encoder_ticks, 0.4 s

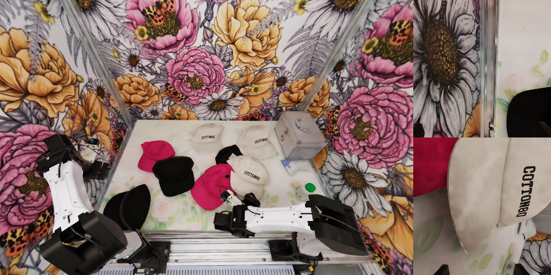R joints 76 96 50 -61 53 30, 181 -135 77, 73 -37 -58, 44 -40 80, 55. L joints 40 80 77 -58 0 43, 258 522 214, 37 31 -88, 1 -94 -33, 92. Camera -60 58 795, 64 -1 -76, -1 -100 0
2911,3139,2615,1353,2647,2391,55,2505,2956,2925,1384,2046,2542,92

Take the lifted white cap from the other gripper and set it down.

2803,3126,2513,1636,2659,2142,56,2505,2956,2925,1384,2046,2542,93
